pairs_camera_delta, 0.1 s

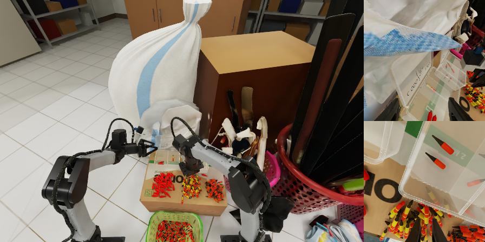R 45 262 796, 3 70 71, 91 -31 26, 15. L -149 136 861, 91 -3 41, 41 23 -89, 60. Camera 800, -2 -70 -71

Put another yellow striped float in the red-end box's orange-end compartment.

R: position x=+2 y=+2 z=-2 rotation rx=-0.8 ry=+0.0 rz=-0.1 grip=+1 | L: position x=+0 y=+0 z=+0 rotation rx=+0.1 ry=+0.1 rz=+0.0 grip=+1
